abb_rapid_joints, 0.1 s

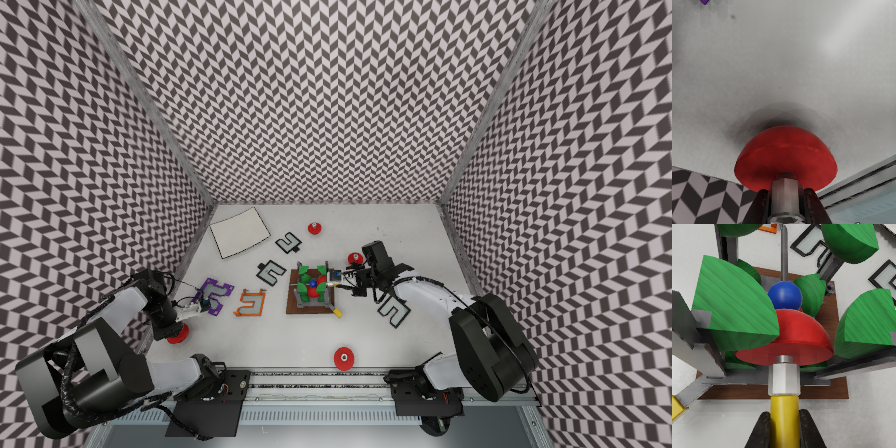R joints 27 87 45 -14 -35 -60, 271 -60 101, 16 73 -66, 97 1 25, 15. L joints 37 79 41 -52 -16 91, 135 462 53, -15 21 -97, -82 -57 0, 19. Camera -45 -55 799, 63 1 -77, 0 -100 -1
T_ROB_R: MoveAbsJ [26.5,86.8,45.4,-13.6,-35.3,-60.0], vmax, fine, tool0;
T_ROB_R: g_MoveTo 15.4;
T_ROB_L: MoveAbsJ [36.5,79.2,41.0,-51.7,-16.2,91.4], vmax, fine, tool0;
T_ROB_L: g_MoveTo 19.3;

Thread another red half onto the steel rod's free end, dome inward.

T_ROB_R: g_MoveTo 0.0;
T_ROB_L: MoveAbsJ [36.5,78.3,42.3,-53.8,-16.2,91.4], vmax, fine, tool0;
T_ROB_L: g_MoveTo 5.2;
